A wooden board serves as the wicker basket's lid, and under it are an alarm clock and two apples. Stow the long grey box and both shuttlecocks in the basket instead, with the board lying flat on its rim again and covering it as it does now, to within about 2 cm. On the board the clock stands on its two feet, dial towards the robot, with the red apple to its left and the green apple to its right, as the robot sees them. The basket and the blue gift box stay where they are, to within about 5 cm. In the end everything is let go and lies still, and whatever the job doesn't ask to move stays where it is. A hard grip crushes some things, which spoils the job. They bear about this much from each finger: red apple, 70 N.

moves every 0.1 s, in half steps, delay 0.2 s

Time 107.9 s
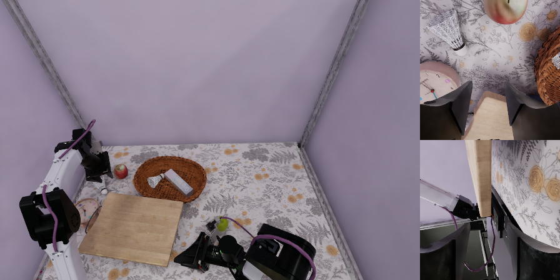C545 R472700306406522526521598496051 L384692384499594534595490530045

L461570503480480511500
L462568501482480512500
L464566499483480510500
L464562501484480510500
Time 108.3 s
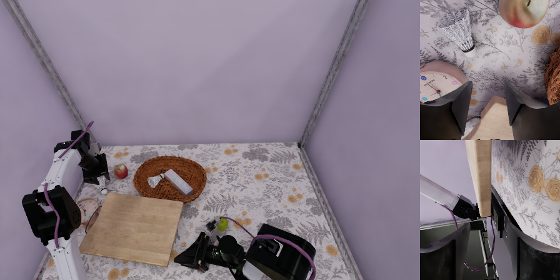C545 R472700306406522526521598496051 L381695384497596529594493533045

L463564503484480510500
L463564503484482510500
L469560504484482510500
L473556502486484510500
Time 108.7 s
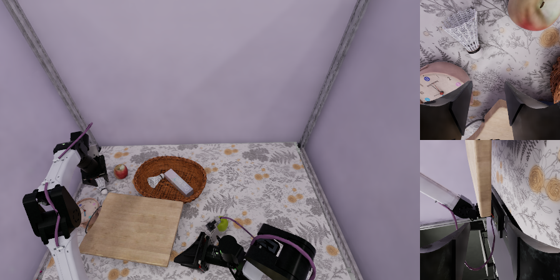C545 R472700306406522526521598496051 L378697383496596527593494535045

L477552503486484510500
L479550503486484510500
L479550503486484510500
L479550503489484509500
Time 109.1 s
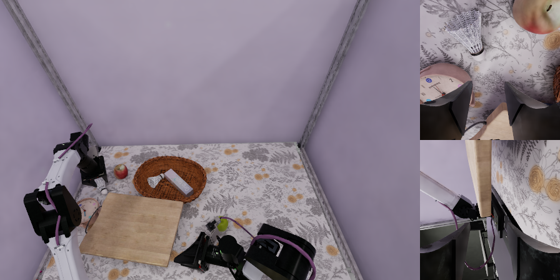C545 R472700306406522526521598496051 L377698383496597526593495536045

L484550500489486509500
L488538496491488507500
L492522501495492505500
L498510502
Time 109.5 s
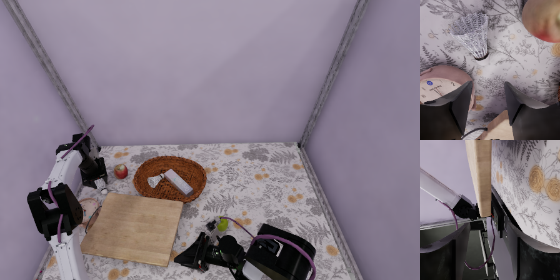C545 R472700306406522526521598496051 L375703383492597522592499540045

L501502504
L503500505
hold
hold
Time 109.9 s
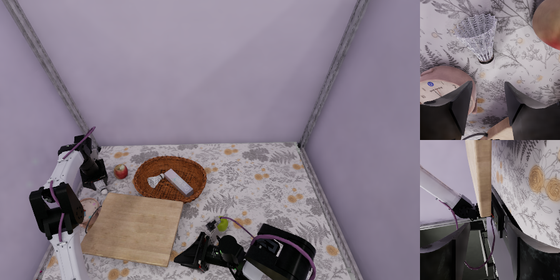C545 R472700306406522526521598496051 L374705383489597520590501543045

hold
hold
hold
L503500496
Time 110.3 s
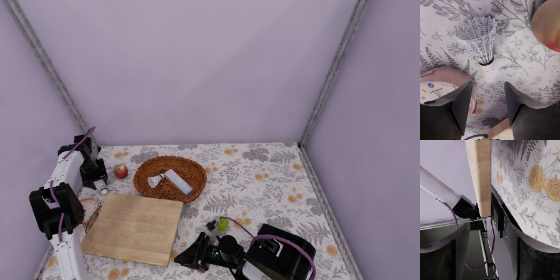C545 R472700306406522526521598496051 L374705384489597520590501543045

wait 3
L496520499
L490542503500498500500
L487560506
L488566514
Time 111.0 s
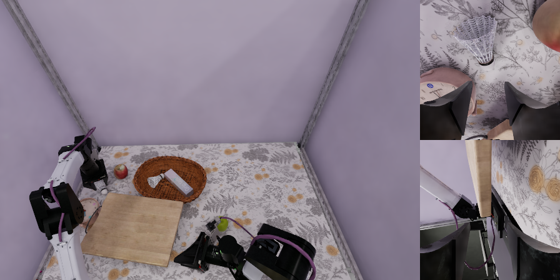C545 R472700306406522526521598496051 L374706383489597519590501543045

L487566518
L488566516
L488548513
L488528511
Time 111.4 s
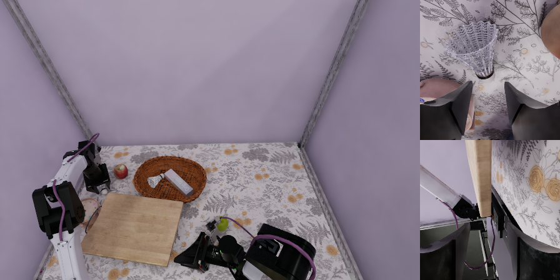C545 R472700306406522526521598496051 L374714383489598519590502543045

L488512511
L489506507
L492506503
L492506503
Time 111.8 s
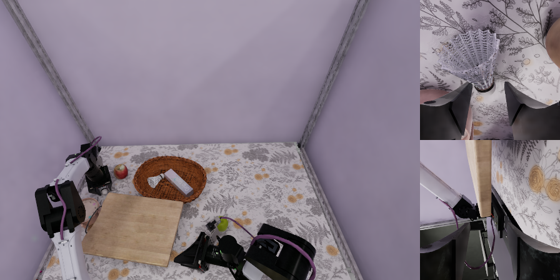C545 R472700306406522526521598496051 L374718384489597520590501543045

L494506501498500500495
L496502499498500500495
L498496502500500500460
L498494502500500500460
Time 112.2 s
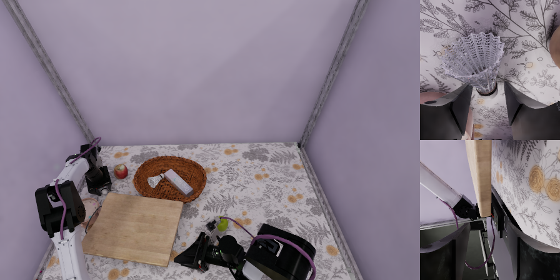C545 R472700306406522526521598496051 L373719385489597520590501544042

L498494502500500500473
L498494502500500500474
L498470500500500500474
L500446498500502500474
